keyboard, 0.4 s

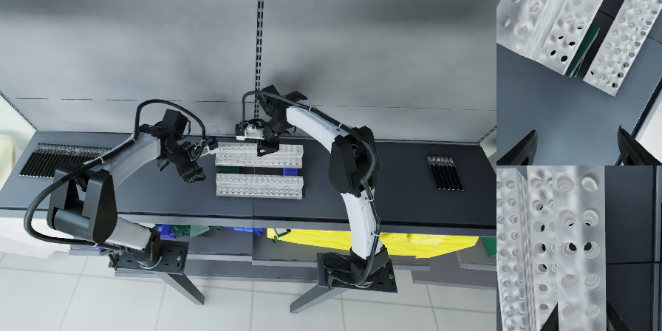R 53 755 553, -33 94 5, 5 -3 100, 32. L -151 748 470, 38 91 19, 42 1 -91, 74. Camera 855, 1 84 54, 100 -2 0

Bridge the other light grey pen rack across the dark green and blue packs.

R> d1 f1 x32
